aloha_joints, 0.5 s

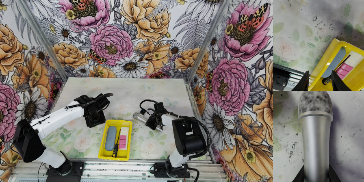R joints 12 94 40 -15 -21 -43, 297 -179 18, 27 42 -87, 86 -52 1, 37. L joints -38 89 72 -71 -3 -62, 223 139 140, 6 1 -100, 41 -91 1, 41. Camera -129 -93 895, 64 0 -77, 2 -100 1
[-0.664, 1.555, 1.263, -1.247, -0.049, -1.085, 0.44, 0.211, 1.633, 0.701, -0.264, -0.375, -0.746, 0.39]

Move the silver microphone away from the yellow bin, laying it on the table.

[-0.664, 1.555, 1.263, -1.247, -0.049, -1.085, 0.44, 0.210, 1.631, 0.707, -0.261, -0.414, -0.755, 0.16]
